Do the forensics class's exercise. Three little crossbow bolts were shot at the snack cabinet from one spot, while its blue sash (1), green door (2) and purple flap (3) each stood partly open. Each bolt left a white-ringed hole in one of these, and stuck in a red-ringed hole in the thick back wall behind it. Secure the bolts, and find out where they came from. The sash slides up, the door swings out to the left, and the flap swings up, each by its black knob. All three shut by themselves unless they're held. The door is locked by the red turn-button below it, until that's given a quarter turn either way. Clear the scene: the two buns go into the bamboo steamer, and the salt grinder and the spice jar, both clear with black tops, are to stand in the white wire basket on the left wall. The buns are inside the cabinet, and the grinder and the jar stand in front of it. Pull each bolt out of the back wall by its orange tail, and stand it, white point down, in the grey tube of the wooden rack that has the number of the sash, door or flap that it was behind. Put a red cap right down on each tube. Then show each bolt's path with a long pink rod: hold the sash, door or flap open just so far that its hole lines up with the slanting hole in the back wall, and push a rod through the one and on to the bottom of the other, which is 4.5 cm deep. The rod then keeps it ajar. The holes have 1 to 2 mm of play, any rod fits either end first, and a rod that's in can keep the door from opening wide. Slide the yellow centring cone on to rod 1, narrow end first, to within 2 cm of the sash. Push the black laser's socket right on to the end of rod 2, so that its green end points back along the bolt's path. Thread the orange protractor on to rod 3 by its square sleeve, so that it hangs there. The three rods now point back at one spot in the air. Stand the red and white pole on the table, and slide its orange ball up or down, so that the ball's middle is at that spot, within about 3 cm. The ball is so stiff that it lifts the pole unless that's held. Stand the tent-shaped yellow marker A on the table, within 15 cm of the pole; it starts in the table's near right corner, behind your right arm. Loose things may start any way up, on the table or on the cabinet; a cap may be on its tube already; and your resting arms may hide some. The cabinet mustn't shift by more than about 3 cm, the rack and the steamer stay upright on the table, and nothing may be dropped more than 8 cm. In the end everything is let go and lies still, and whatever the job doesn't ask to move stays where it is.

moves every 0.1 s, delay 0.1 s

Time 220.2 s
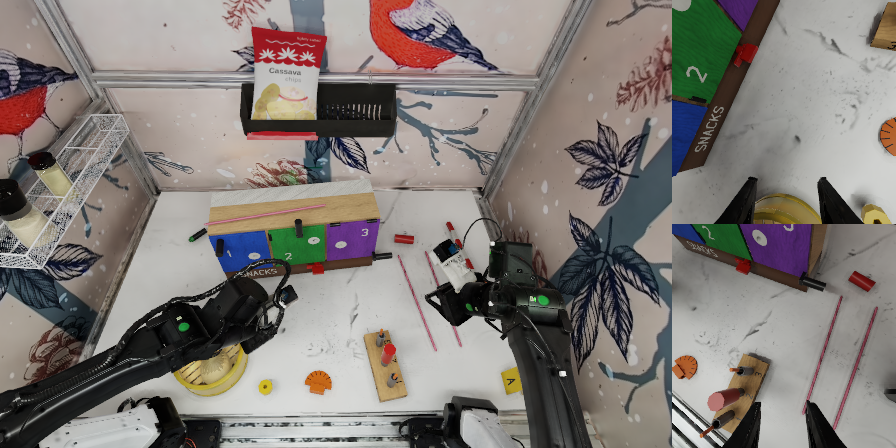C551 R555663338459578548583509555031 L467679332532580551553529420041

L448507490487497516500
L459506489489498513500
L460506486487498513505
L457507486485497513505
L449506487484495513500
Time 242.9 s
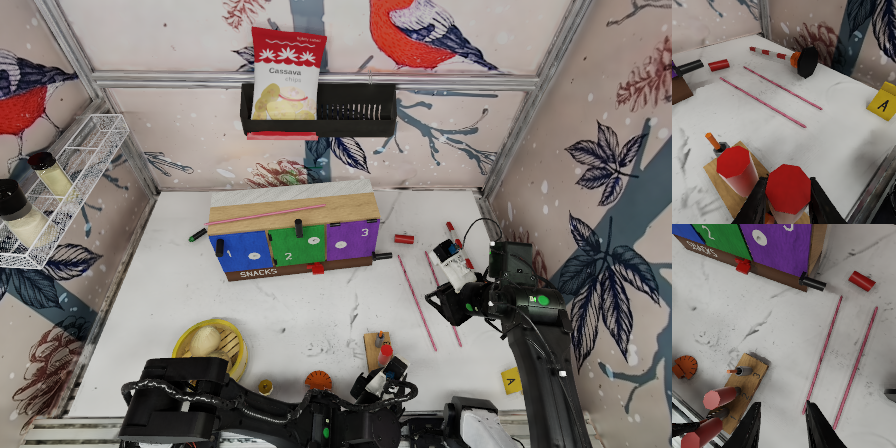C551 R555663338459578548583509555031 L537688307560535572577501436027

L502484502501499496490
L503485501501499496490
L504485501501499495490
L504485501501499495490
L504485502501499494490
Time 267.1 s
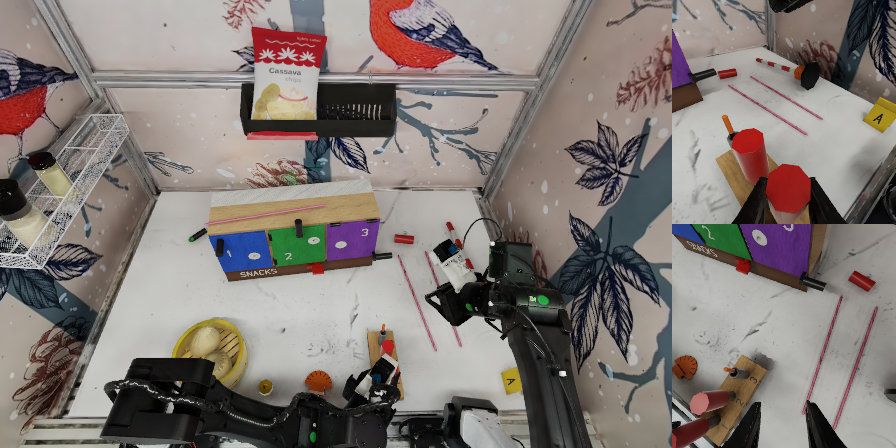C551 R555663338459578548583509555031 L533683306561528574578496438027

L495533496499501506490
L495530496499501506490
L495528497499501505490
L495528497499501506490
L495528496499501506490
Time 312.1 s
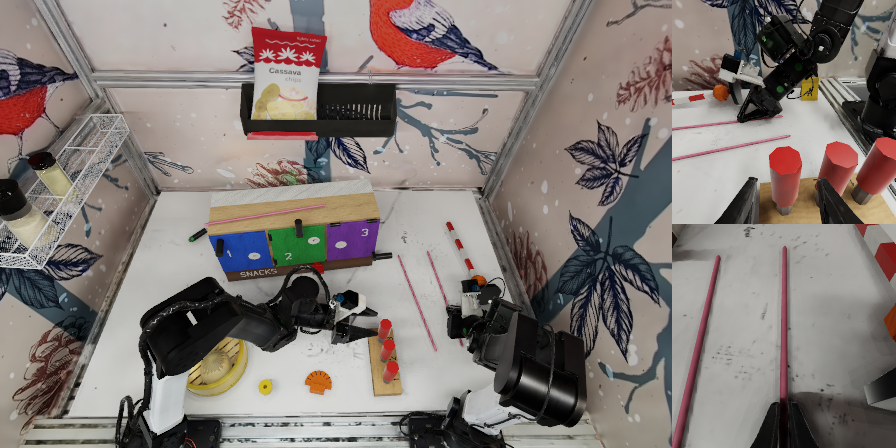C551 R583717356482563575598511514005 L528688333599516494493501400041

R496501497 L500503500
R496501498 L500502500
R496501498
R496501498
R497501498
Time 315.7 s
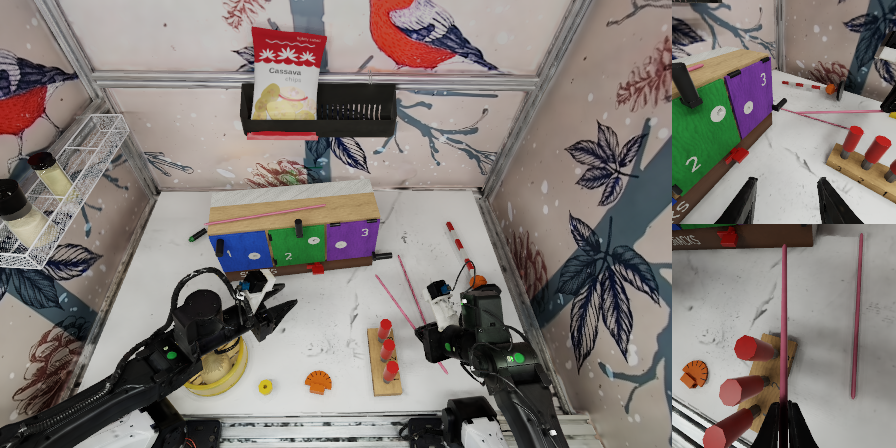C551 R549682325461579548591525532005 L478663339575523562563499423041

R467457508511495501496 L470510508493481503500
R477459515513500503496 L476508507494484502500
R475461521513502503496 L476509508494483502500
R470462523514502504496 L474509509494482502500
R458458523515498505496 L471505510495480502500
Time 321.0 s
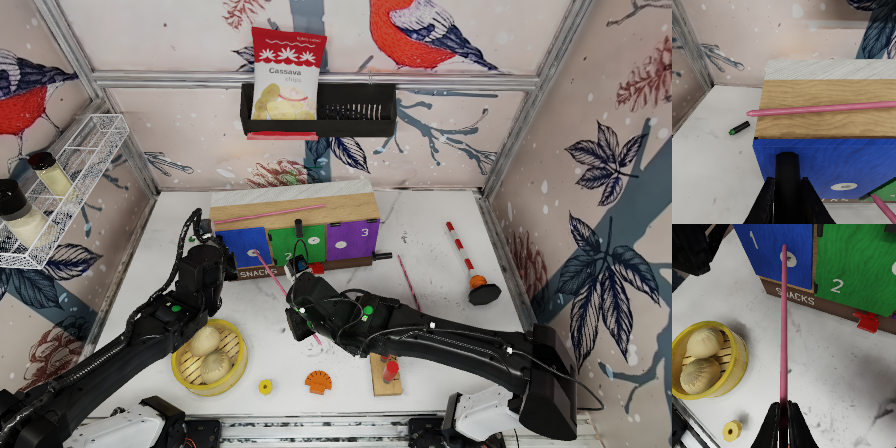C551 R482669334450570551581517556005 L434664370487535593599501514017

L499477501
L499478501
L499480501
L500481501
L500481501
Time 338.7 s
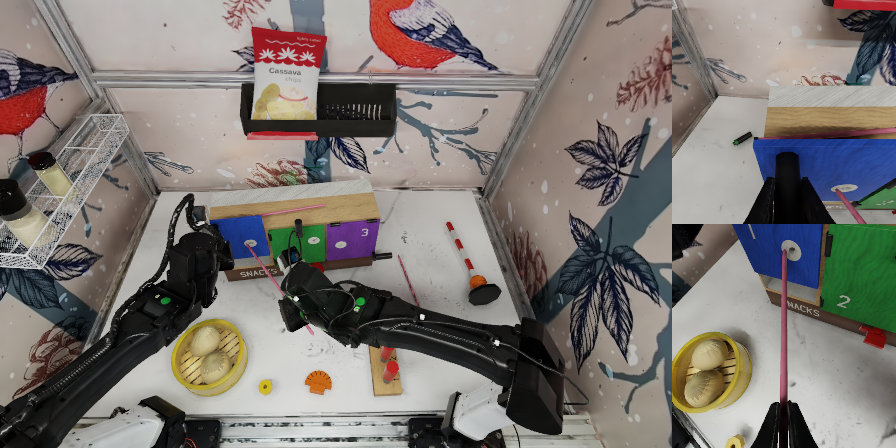C551 R477666338447567552580518557005 L434654370487534593599500514017

R517509487498501496496 L500503501
R516513488497501495496 L500503501
R516516488496500494496 L500503501
R515517489496500494496 L500503501
R516517489496500494496 L500503501
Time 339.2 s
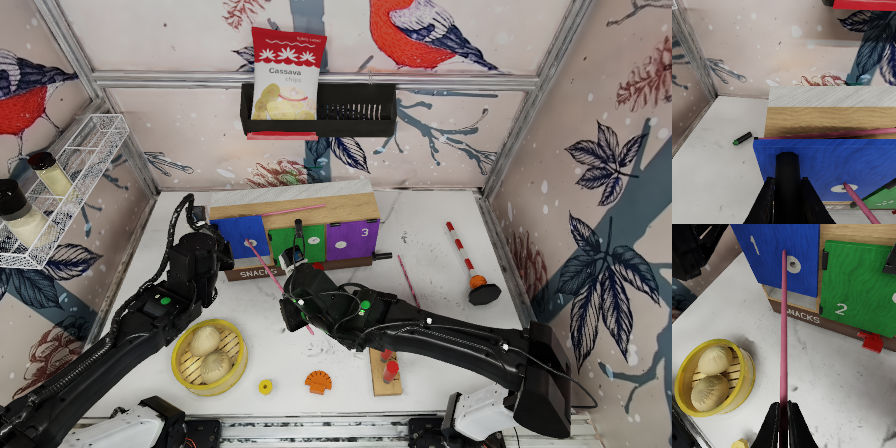C551 R478664338446564554580519557005 L434654370487534593599500514017

R516517489495500493496 L500503501
R514516489495500493496 L500503501
R511517490495499493496 L500503501
R510518491495499492496 L500503501
R509518492495498492496 L500503501
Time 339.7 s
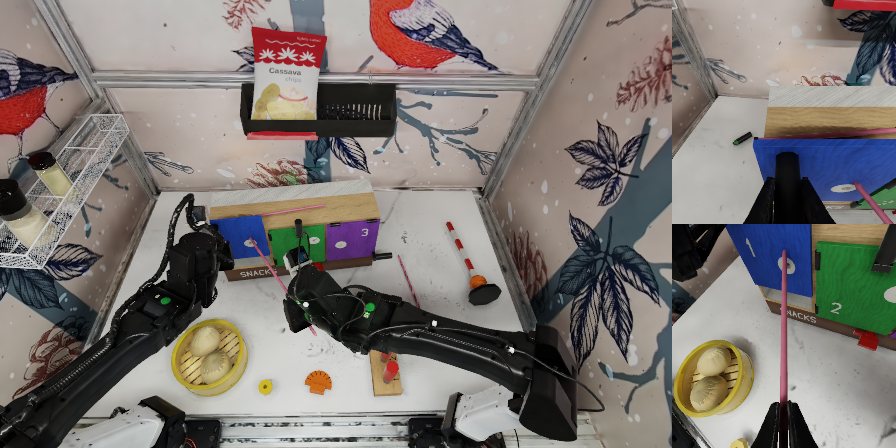C551 R480664337447564556581520555005 L434654370487534593599500514017

R506514492496498494496 L500503501
R503511493497497496496 L500503501
R501507494497497498496 L500503501
R499503496498497499496 L500503501
R497500497 L500503501
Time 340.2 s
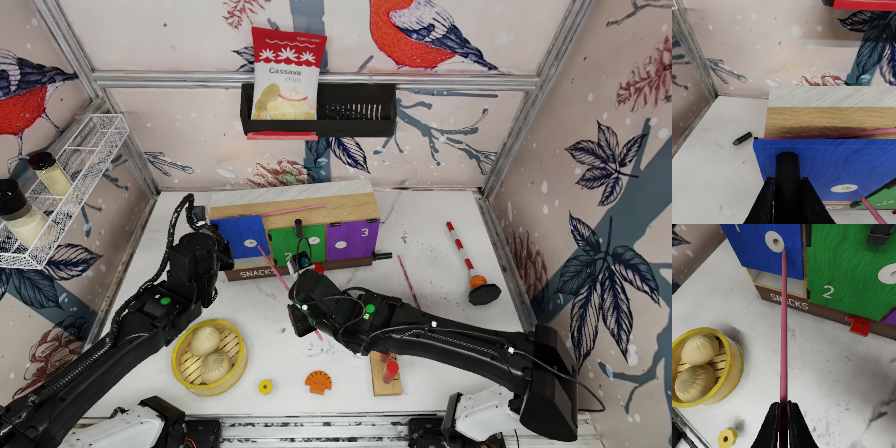C551 R483668336451569554583516554005 L434654370487534593599500514017

R497499498 L500503501
R497498499 L500503501
R497498500 L500503501
R498498501 L500503501
R498497501 L500503501
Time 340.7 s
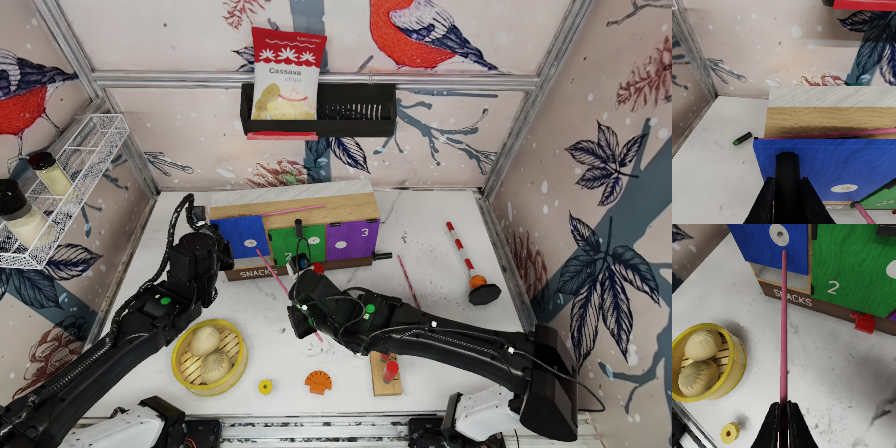C551 R482668335450570552582517555005 L434654370487534593599500514017

R499497501 L500504501
R499497501 L500503501
R499497501 L500503501
R499498501 L500503501
R499497501 L500503501
R499497501 L500503501
R499498501 L500503501
R499498501 L500503501
R499498501 L500503501
R499498501 L500503501
R499498501 L500503501
R499498501 L500503501
L500503501
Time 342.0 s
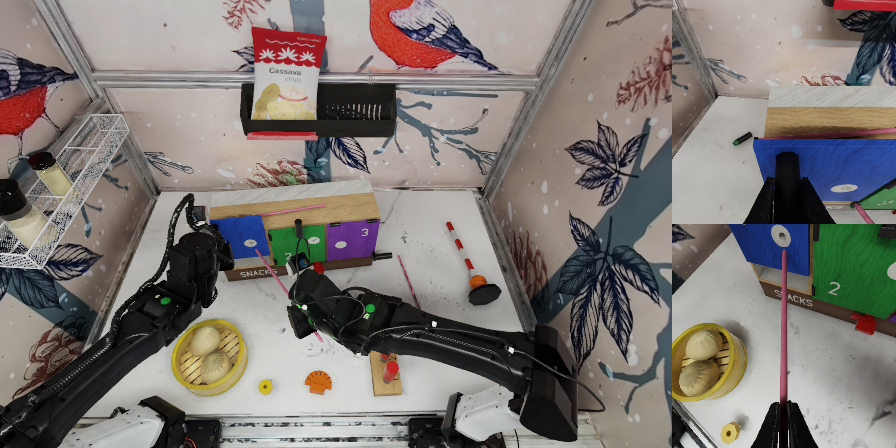C551 R482668335450569552581517556005 L434654370487534593599500514017

L500503501
L500504501
L500503501
L500503501
R500500501 L500503501
R499500500501500501496 L500503501
R498499501 L500504501
L500503501
R498501502 L500503501
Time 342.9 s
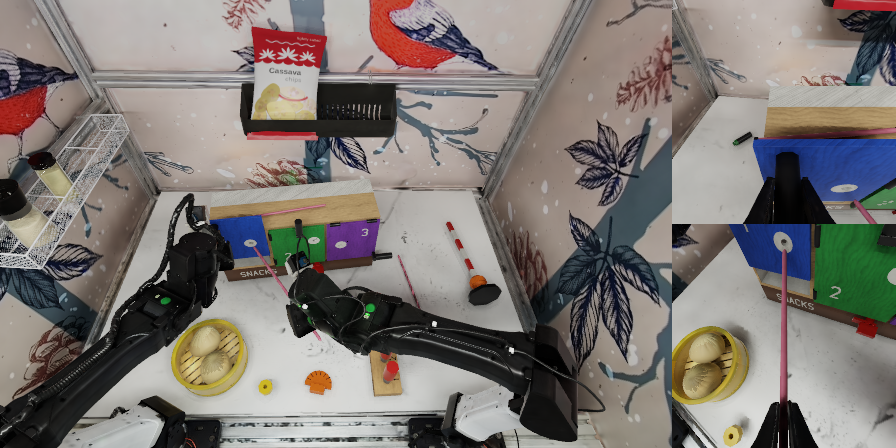C551 R481667336449568552581518556005 L434654370487534593599500514017

R496502504 L500503501
R496502505 L500503501
R496503504 L500503501
R498504502 L500503501
R499504501 L500503501
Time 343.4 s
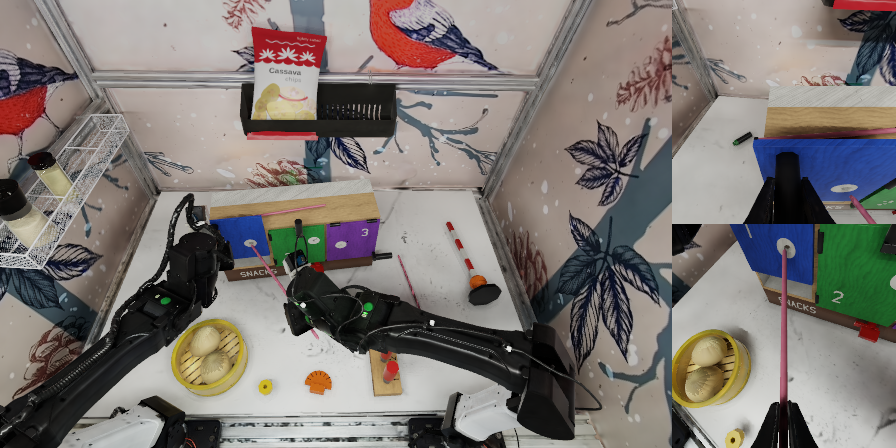C551 R480666336448567553581518556005 L434654370487534593599500514017

R499504501 L500504501
R499504501 L500503501
R499504501 L500503501
R500503501 L500503501
L500503501
L500503501
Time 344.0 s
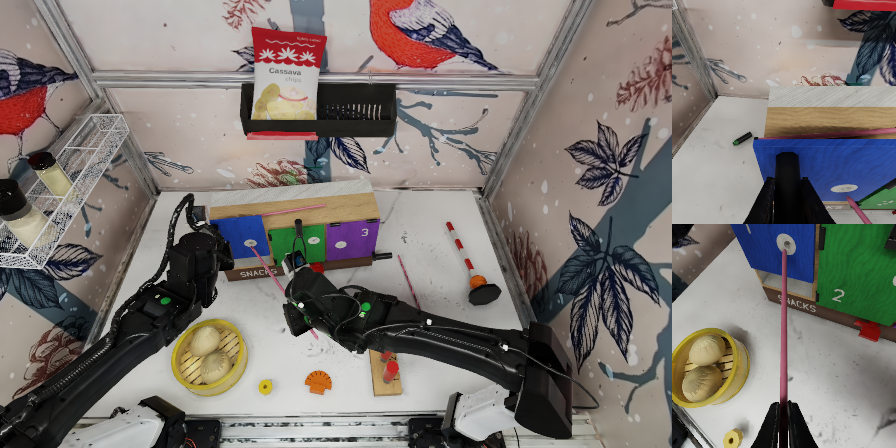C551 R480667336449568553581517556005 L434654370487534593599500514017

L500504501
L500503501
L500504501
L500504501
R500501500 L500504501
R501501501 L500503501
R501501501501500500496 L500503501
R501501502 L500503501
R500501502 L500503501
R499502504 L500504501
R498503505 L500503501
R497503505 L500504501
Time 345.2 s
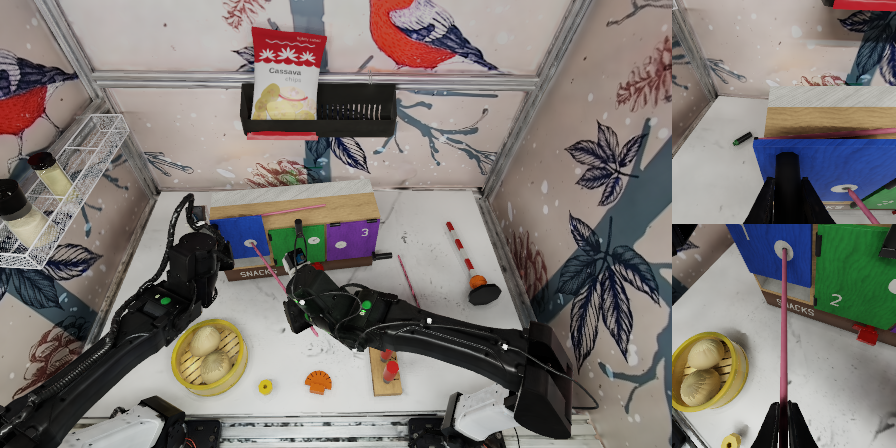C551 R480667338449567553581517556005 L434654370487533593599500514017

R495502505 L500503501
R494501505 L500503501
R495501504 L500504501
R497501502 L500504501
L500504501
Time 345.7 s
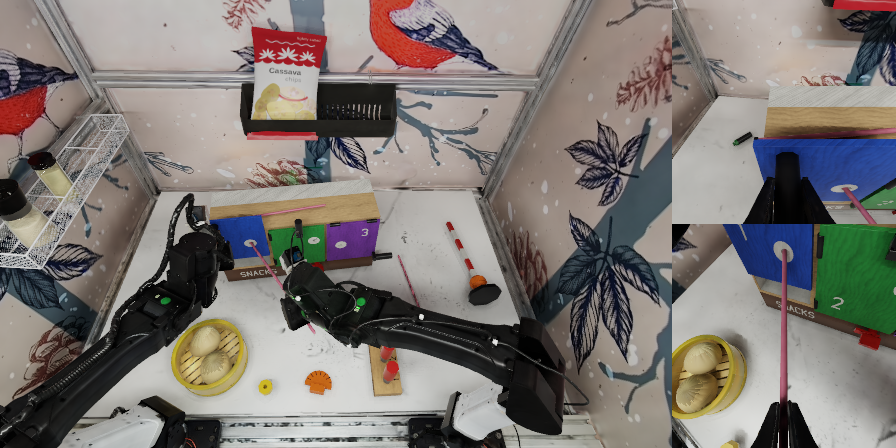C551 R478668340449567554581517556005 L434654370487533593599500514017

L500503501
L500504501
L500503501
L500504501
L500504501
L500503501
L500503501
L500503501
L500503501
L500504501
L500503501
R500501501 L500504501
R499502502 L500504501
R498502503 L500504501
R497503503499500499496 L500503501
R492503511 L500504501
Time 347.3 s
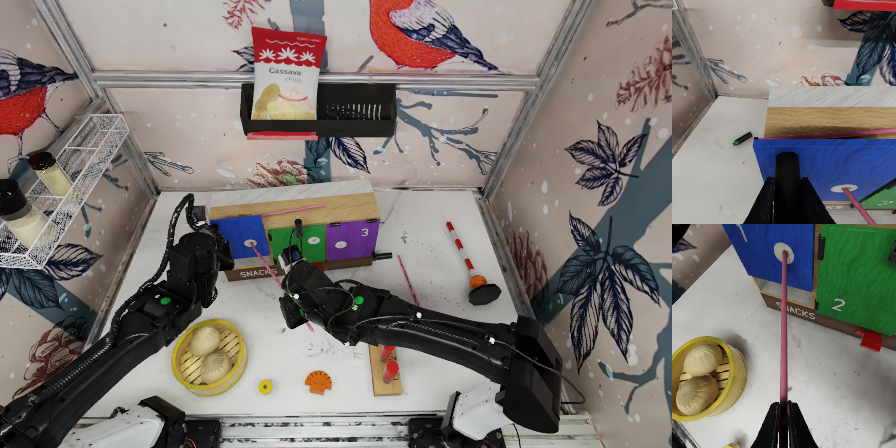C551 R477668341449567553581517556005 L434654370487533593599500514017

R487504518 L500503501
R483505524 L500504501
R483505523 L500503501
R487505519 L500504501
R489504515 L500504501
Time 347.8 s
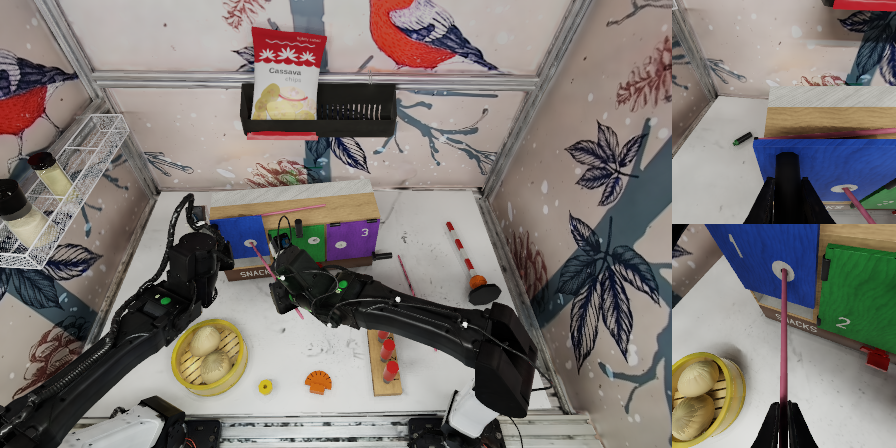C551 R472669349449568553581517555005 L434654370487533593599500514017

R491504513 L500505501
R491504512 L500505501
R493503510 L500505501
R496503506 L500505501
R497503505 L500506501
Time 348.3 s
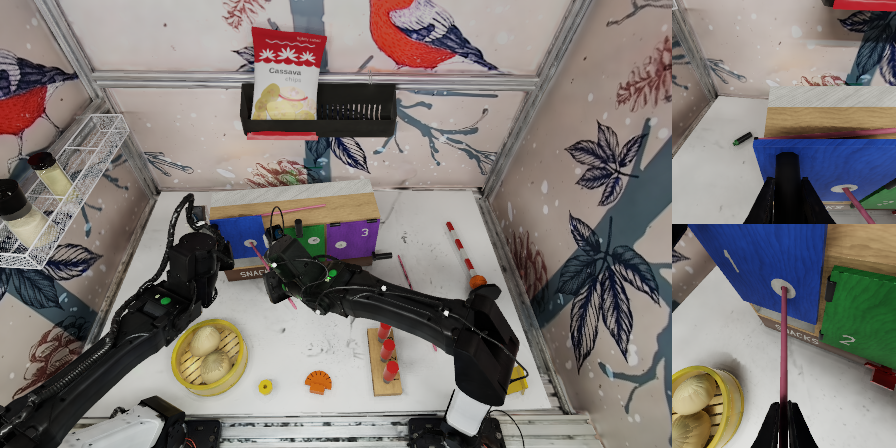C551 R468670354449568553581518556005 L434654370487533593599500514017

R496503505 L500506501
R495503506 L500506501
R495503507 L500507501
R497503505 L500507501
R498503503 L500507501
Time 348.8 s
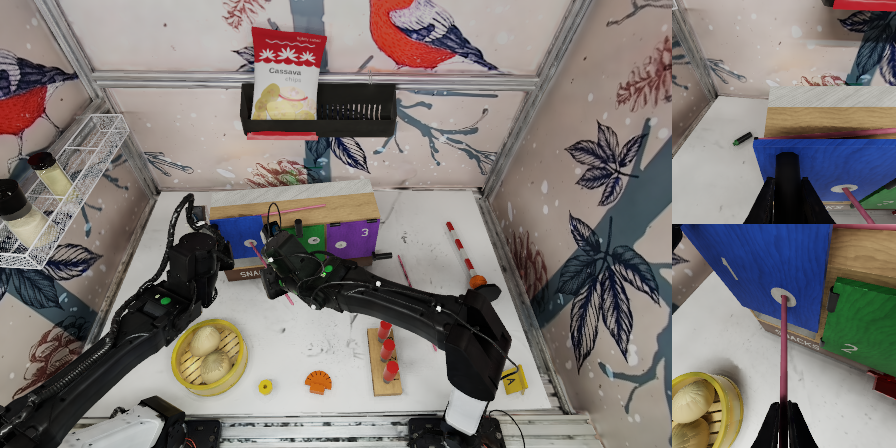C551 R466670357449568553581518556005 L434654370487533593599500514017

R499503500 L500507501
R500503500 L500507501
R500503500 L500507501
R500503500 L500507501
R500502500 L500507501
R500502500 L500507501
R500502499 L500507501
R501502499 L500507501
R501502499 L500507501
R501502499 L500507501
R501502499 L500507501
R501502499 L500507501
R500502499 L500507501
R500502500 L500507501
R500503500498500499496 L500507501
R500503500 L500507501
R499503502 L500507501
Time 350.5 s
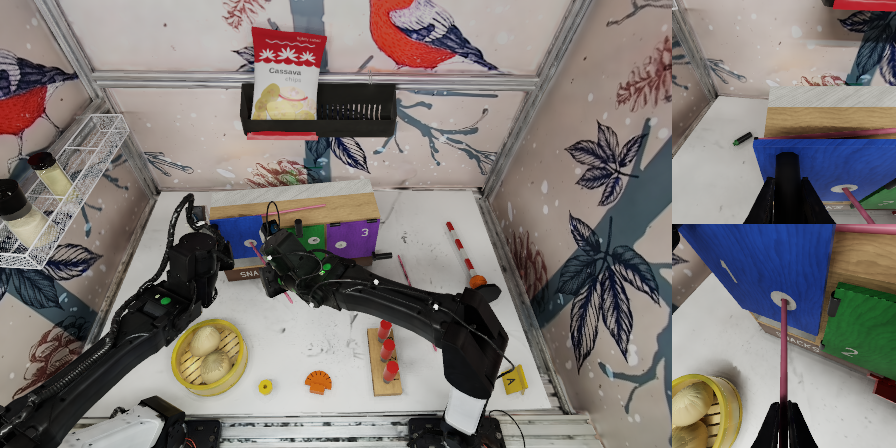C551 R466670357449568553581517556005 L434654370487533593599500514017

R498503504 L500507501
R497503505 L500507501
R497503506 L500507501
R498504505 L500507501
R498503505 L500507501
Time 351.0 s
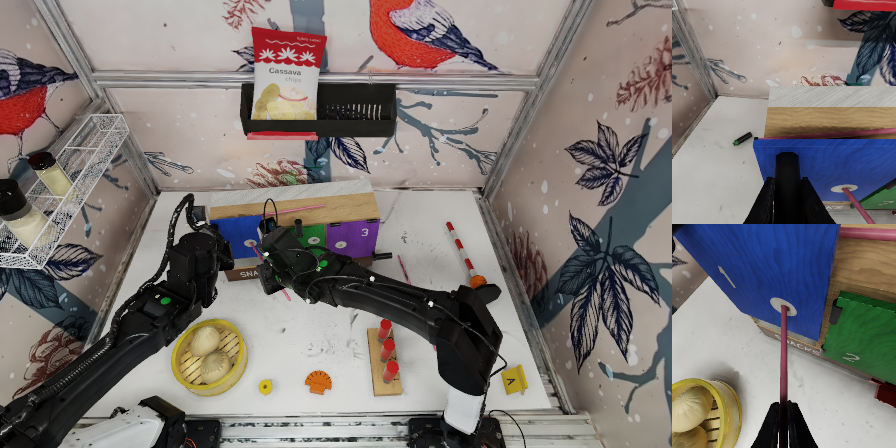C551 R464670359449568553581517556005 L434654370487533593599500514017

R497503506 L500508501
R496504508 L500508501
R495504509 L500509501
R495504509 L500509501
R496503507 L500509501
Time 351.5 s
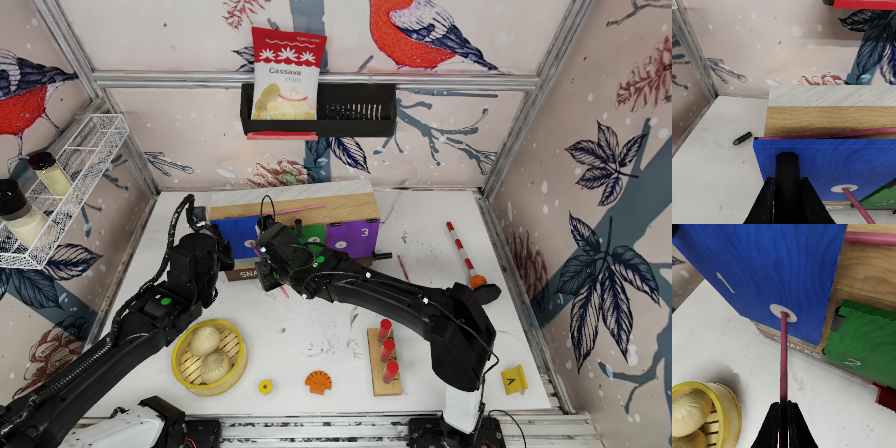C551 R463670361450569552581517556005 L434654370487534593599501514017

R497502505 L500508501
R498502504 L500507501
R499501503 L500507501
R499501503 L500507501
R499501503 L500507501
R499501503 L500507501
